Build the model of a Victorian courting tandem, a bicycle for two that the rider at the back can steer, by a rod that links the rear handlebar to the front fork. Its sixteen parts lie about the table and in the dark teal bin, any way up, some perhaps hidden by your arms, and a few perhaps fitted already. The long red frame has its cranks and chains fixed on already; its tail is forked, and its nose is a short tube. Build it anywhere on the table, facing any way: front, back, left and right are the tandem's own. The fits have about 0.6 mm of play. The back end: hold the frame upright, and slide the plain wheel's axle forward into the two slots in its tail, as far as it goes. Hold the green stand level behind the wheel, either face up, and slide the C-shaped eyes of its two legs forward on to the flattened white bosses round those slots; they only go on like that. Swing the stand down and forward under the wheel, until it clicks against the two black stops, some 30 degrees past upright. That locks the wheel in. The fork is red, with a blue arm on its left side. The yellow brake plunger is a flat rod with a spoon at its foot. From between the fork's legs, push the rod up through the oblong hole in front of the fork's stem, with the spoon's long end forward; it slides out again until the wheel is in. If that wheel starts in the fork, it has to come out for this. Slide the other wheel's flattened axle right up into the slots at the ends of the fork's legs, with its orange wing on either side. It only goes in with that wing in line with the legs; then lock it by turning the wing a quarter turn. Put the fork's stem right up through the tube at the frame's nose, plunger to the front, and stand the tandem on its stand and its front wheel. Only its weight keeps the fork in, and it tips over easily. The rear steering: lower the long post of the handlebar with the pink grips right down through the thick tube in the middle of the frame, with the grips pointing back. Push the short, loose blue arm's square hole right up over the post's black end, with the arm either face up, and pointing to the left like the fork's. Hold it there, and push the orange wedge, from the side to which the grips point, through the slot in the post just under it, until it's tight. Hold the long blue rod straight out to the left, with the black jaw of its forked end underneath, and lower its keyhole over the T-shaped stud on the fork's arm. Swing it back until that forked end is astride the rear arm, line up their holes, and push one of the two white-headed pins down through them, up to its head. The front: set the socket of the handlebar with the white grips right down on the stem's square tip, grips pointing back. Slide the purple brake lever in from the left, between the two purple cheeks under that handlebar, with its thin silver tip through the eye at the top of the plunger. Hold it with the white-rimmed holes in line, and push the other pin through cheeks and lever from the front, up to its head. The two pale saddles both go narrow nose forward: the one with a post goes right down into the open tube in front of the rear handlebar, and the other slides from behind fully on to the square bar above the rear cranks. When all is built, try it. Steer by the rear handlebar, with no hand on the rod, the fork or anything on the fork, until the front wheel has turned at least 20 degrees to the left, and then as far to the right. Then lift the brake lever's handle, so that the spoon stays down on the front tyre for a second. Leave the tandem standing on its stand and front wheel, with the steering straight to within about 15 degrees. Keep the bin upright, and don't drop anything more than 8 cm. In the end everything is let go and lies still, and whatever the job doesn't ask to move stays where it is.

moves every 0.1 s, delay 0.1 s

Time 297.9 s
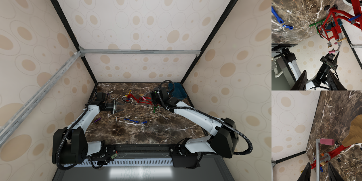C550 R532646360475557579531582451032 L478655331589540521500454589036

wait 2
R499501499499498498500
R498501498499495496500
R497501497499492493500
R495499497499488491500
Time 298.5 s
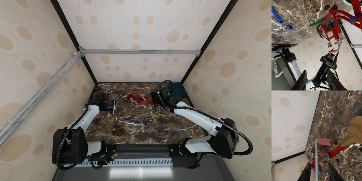C550 R533647359476558578534580450032 L478655331589540521500454589036

R493498496499485489515
R491495496500482488515
R490492496500479486508
R490493495500477485500
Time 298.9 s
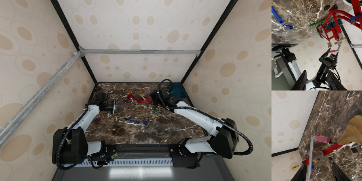C550 R532648357473563573549574454046 L478655331589540521500454589036

R490494494499475484500
R491497493499475484500
R492499493499474484500
R492501492499473484500
